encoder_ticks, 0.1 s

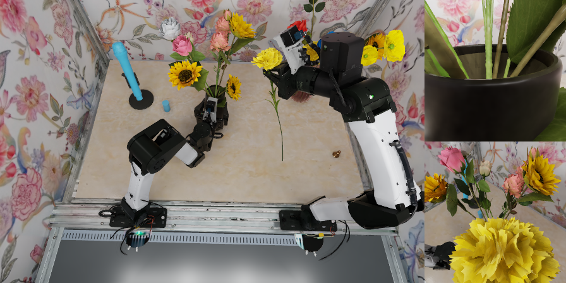R joints 27 79 108 -56 -19 -7, 295 -94 439, 61 67 -42, 73 -69 -3, 2. L joints -43 117 42 79 -31 3, 409 38 144, 97 -21 7, -21 -98 -1, 83. Camera -157 45 907, 46 0 -89, 2 -100 1
2359,2942,3278,1408,1837,1966,2,1554,3377,2531,2949,1695,2079,83

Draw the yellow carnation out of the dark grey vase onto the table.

2315,2911,3158,1362,1807,1871,0,1554,3377,2531,2949,1695,2079,42
